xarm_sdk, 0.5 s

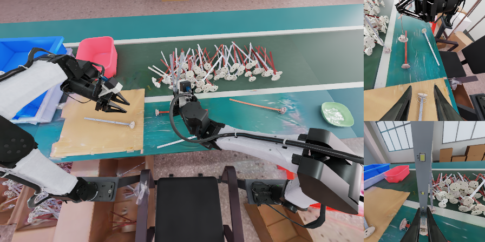R 391 31 187, 90 41 -16, 39 -91 -13, 10. L 335 248 166, -19 -79 -59, -97 7 23, 38. Camera 95 1 610, 37 1 -93, 1 -100 -1
right.set_servo_cartesian([391.2, 31.4, 186.6, -142.1, -78.0, -14.2])
right.set_gripper_position(90)
left.set_servo_cartesian([335.4, 248.4, 166.5, 158.5, -50.9, -76.9])
left.set_gripper_position(354)

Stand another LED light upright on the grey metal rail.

right.set_servo_cartesian([451.6, -3.9, 139.8, -172.0, -76.8, 3.8])
right.set_gripper_position(0)
left.set_gripper_position(358)
